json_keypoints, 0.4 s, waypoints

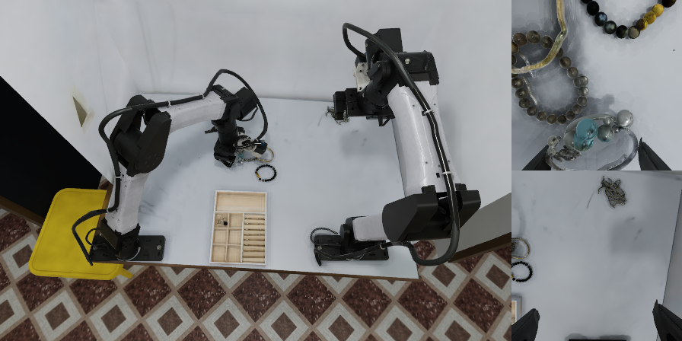R 274 -292 267, 36 1 -93, 5 -100 1, 92. L 292 30 30, -9 -4 -100, -96 26 7, 68. Camera -196 -45 872, 46 0 -89, 0 -100 0
{"right": {"points": [230.3, -293.5, 379.3, 270.9, -236.6, 266.9, 276.4, -348.2, 267.9]}, "left": {"points": [302.6, 35.0, 149.6, 249.8, 40.9, 33.4, 334.3, 18.5, 26.9]}}

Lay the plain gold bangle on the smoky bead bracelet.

{"right": {"points": [250.8, -244.4, 339.4, 282.6, -191.8, 223.4, 283.6, -298.6, 224.4]}, "left": {"points": [298.8, 51.1, 228.4, 253.8, 46.3, 109.8, 335.3, 32.9, 108.2]}}
